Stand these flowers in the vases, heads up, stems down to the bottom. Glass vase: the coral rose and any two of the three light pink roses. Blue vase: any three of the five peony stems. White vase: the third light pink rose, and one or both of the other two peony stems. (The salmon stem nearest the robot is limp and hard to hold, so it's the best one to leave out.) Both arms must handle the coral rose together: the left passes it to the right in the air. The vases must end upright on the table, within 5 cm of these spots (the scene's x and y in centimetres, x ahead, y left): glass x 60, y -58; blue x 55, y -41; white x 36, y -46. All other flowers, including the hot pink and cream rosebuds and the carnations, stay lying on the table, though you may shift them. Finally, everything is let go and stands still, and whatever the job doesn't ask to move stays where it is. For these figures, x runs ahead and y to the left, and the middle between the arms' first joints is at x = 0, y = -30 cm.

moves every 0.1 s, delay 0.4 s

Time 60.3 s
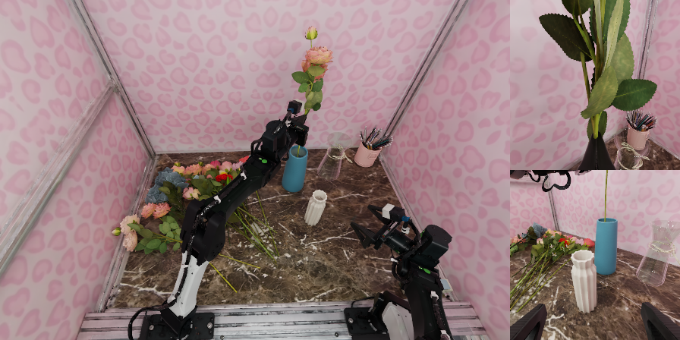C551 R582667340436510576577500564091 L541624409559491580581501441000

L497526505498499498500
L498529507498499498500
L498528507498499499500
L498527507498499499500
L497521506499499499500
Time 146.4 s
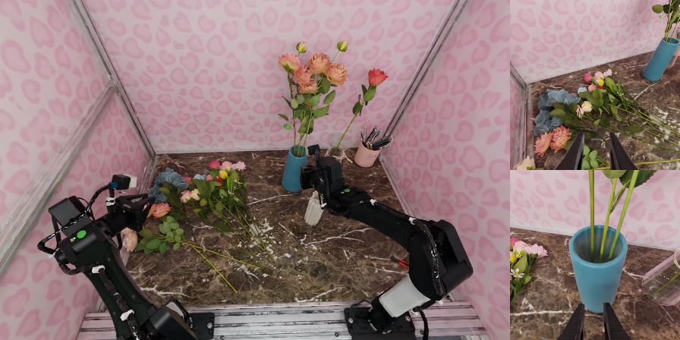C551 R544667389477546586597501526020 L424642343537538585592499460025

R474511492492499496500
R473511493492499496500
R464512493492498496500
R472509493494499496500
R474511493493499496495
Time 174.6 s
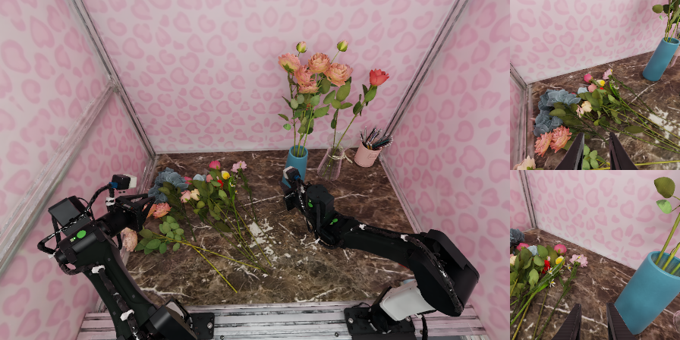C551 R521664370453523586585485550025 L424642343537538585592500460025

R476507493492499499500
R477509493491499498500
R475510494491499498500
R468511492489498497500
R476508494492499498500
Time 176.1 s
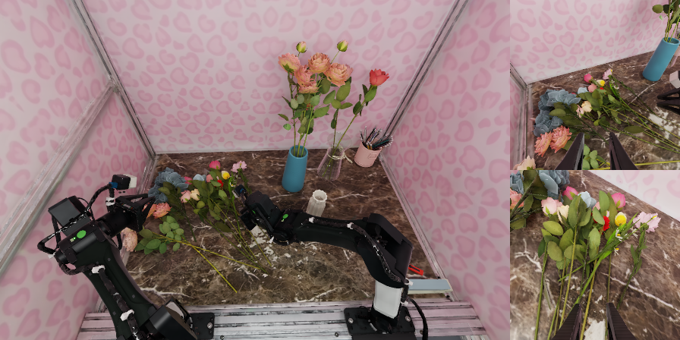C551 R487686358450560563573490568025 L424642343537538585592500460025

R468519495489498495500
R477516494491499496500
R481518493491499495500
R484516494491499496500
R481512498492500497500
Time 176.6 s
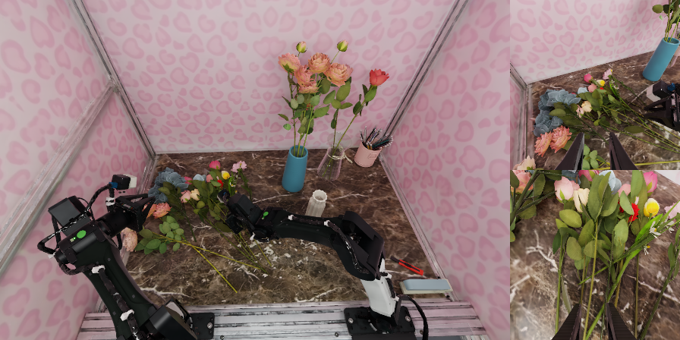C551 R474695356452570552569494572025 L424642343537538585592500460025

R484512496493500497500
R488511496493500497500
R493506496495500498500
R494503498496500498500
R495501499496501499500
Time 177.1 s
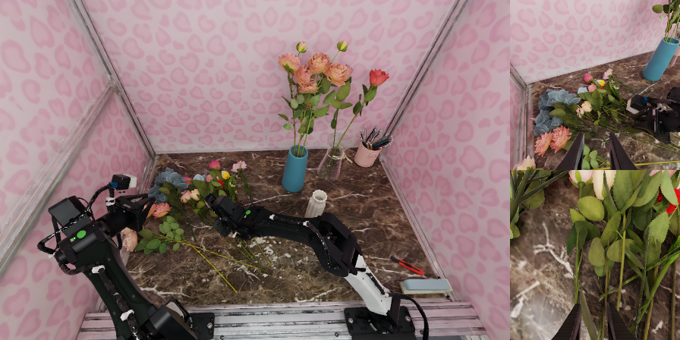C551 R465703354455577545566496575025 L424642343537538585592500460025

R493501499497501500500
R493502498497501499500
R493503498497501499500
R492503499497501499500
R496501499
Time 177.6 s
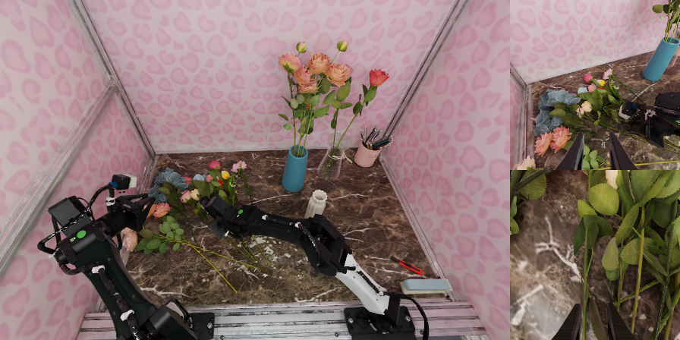C551 R461707353458582539565497576025 L424642343537538585592500460025

R499499499
R500497499
R499495500
R499494501
R498494501
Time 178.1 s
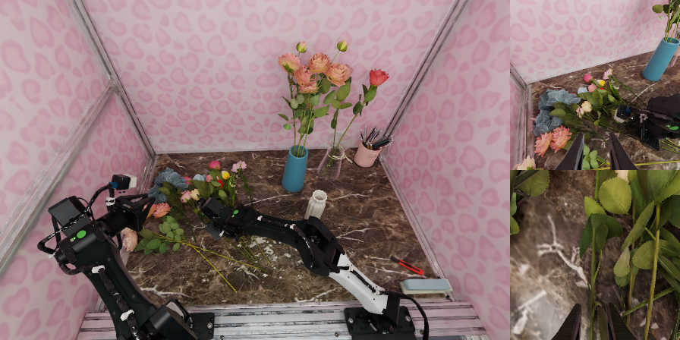C551 R459710353459583537564497576025 L424642343537538585592500460025

R498495501
R499497501
hold
hold
hold
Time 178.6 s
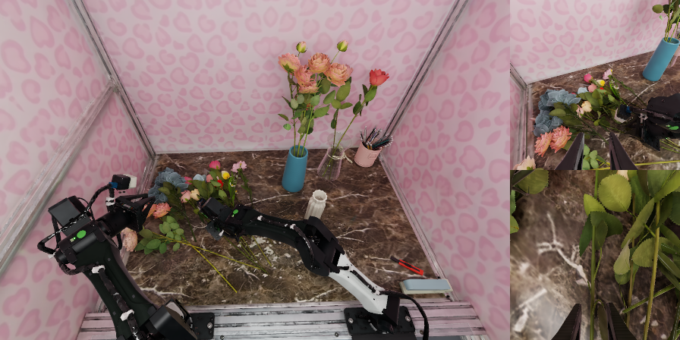C551 R459709352460584537565498576025 L424642343537538585592500460025

R496504503
R492509506
R490514508
R492517507
R496515505
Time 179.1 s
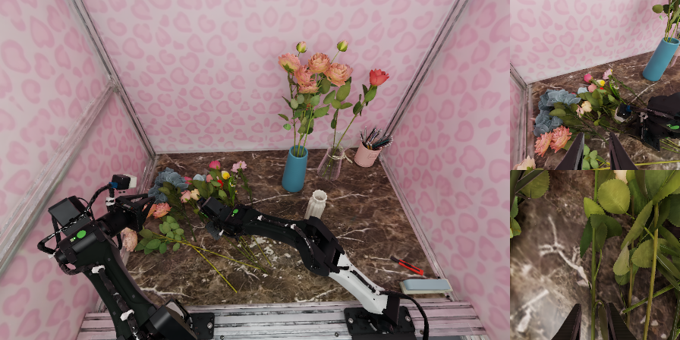C551 R459709352460584537566498575025 L424642343537538585592500460025

R497511505
R498507505
R497506506
R498507506
R499508506
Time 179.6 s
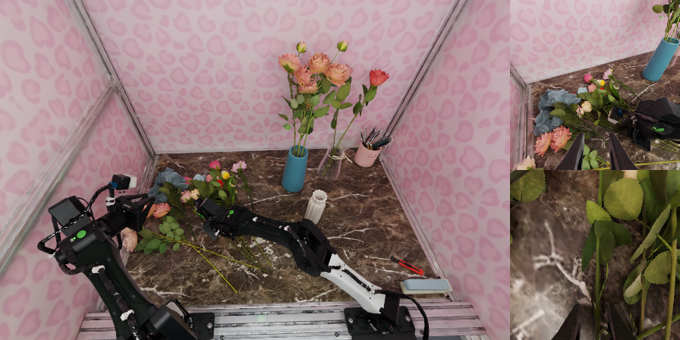C551 R455714354459584537566499576025 L424642343537538585592500460025

R500509506
R501506506
R502504505
R503504504
R504504504
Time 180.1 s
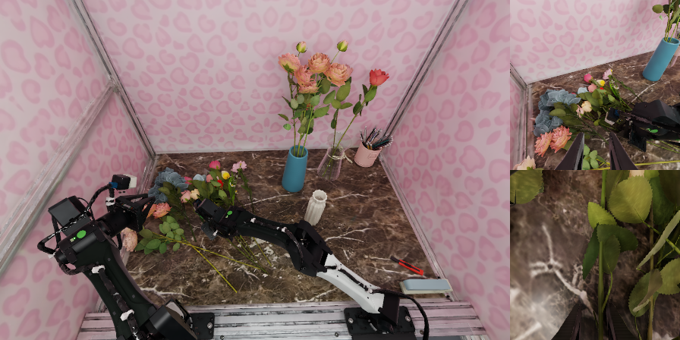C551 R453716355459584537565499576025 L424642343537538585592500460025

R504504504
R504504504
R503504503
R502504502
R502504502
R502504501
R503504501
R503504501
R503504501
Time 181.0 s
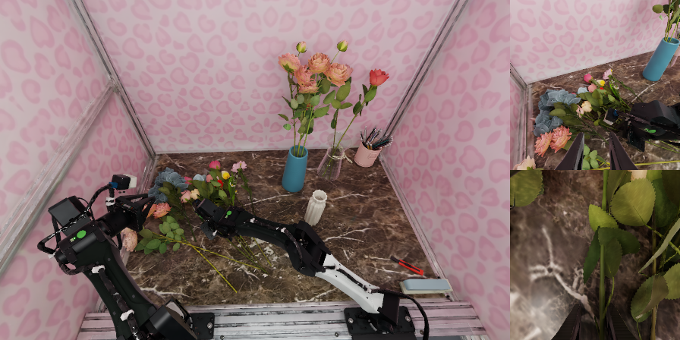C551 R452716356459583537565499576025 L424642343537538585592500460025

R503504501
R502504500
R502504500
R502504499
R502504499
R502504499499501499475
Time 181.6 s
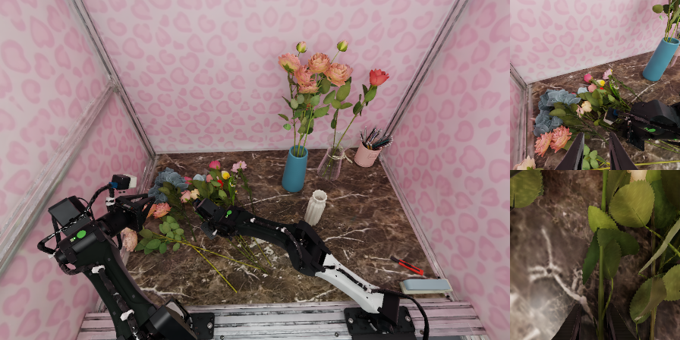C551 R452716356458583537565499576025 L424642343537538585592500460025

R502503499499501499475
R501503498499501499491
R500504496
R500503496
R500503497
R501503497
R501503498
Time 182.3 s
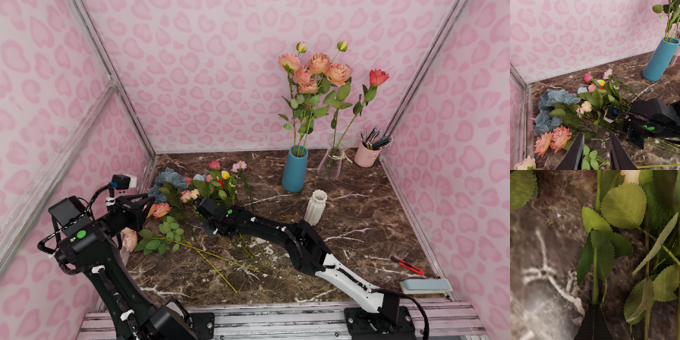C551 R453716357459583538566498575001 L424642343537538585592500460025

R510501491
R518499484500501500500
R527492478501502502500
R528483475503502503500
R520468482506502507500
R511453491510503511500
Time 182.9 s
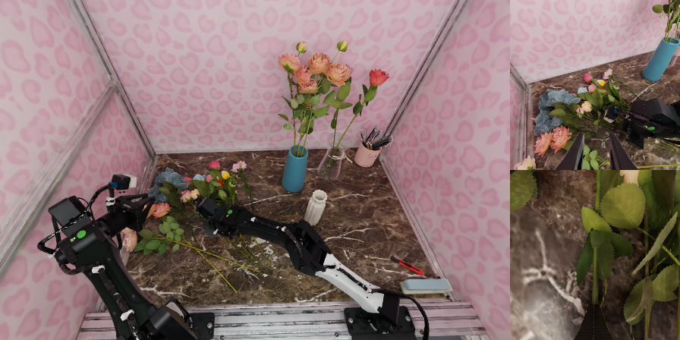C551 R454716357458583538566499575000 L424642343537538585592500460025

R502437500514504515500
R495422507517505519500
R487422510516504520500
R481425511515502520500
R481418513517503522500
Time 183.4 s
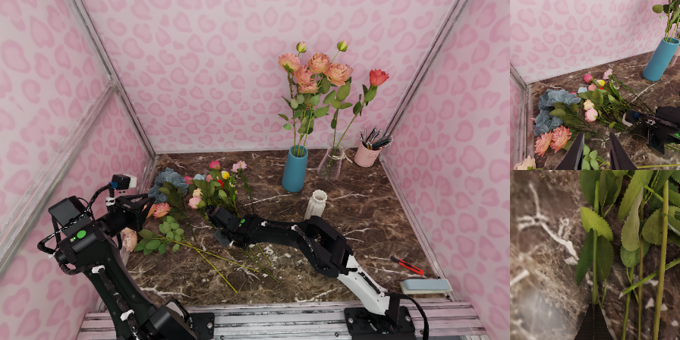C551 R465716349460583539568498574000 L424642343537538585592500460025

R484428511515502519500
R485417511517503521500
R484421511516502520500
R485427509514502518500
R484419511517502520500
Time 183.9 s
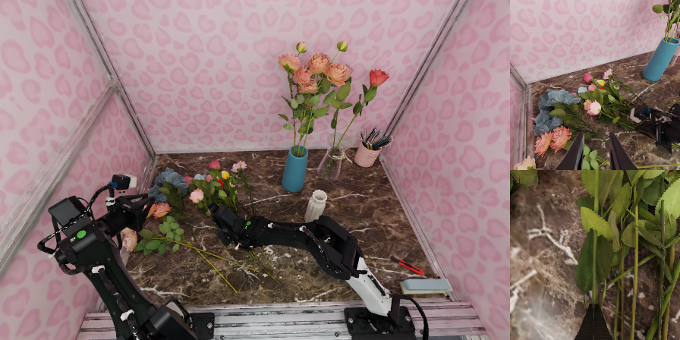C551 R467709350457577547570496571000 L424642343537538585592500460025

R486426509515502518500
R487430508514502517500
R486418510517502520500
R487423509516502518500
R489426507514501517500
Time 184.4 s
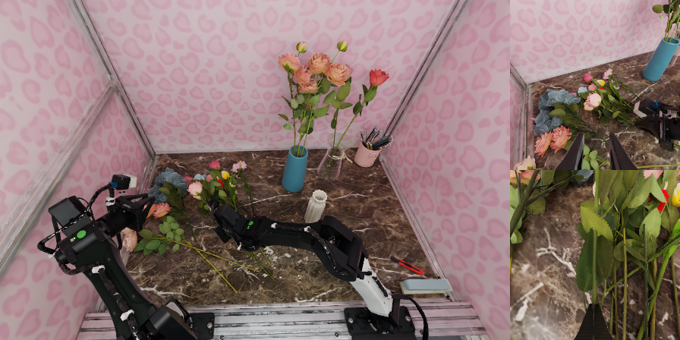C551 R466703352453571553572496569000 L424642343537538585592500460025

R488416509517502520500
R489421508516501518500
R489425507515501517500
R489415508518502519500
R490420507516502518500
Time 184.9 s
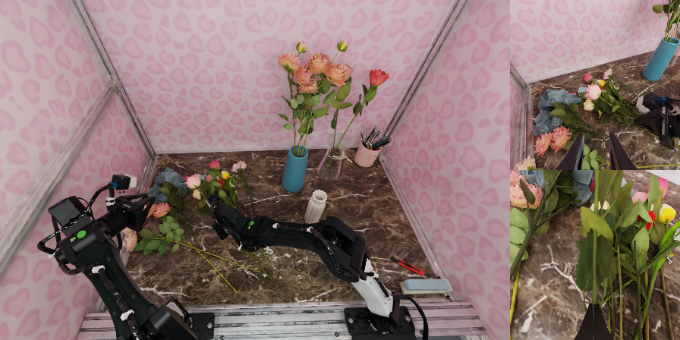C551 R465696354450564558574496567000 L424642343537538585592500460025

R491423506515501518500
R492427504513501517500
R491416507516502519500
R492419506516502518500
R493421505515501518500
